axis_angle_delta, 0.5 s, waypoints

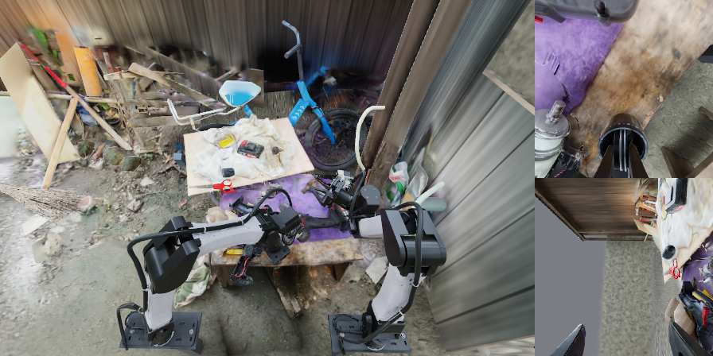R 428 -167 199, 57 82 7, 4 6 -100, 66. L 233 -34 54, 12 -17 -98, -82 -57 0, 11. Camera -120 -12 852, 66 2 -75, 2 -100 -1

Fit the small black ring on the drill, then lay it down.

right position: -10.5 9.3 -0.4; rotation: 0.02 0.01 1.00 23.6
left position: 3.0 3.7 10.5; rotation: -0.84 -0.54 0.04 35.1; gripper: 0.7
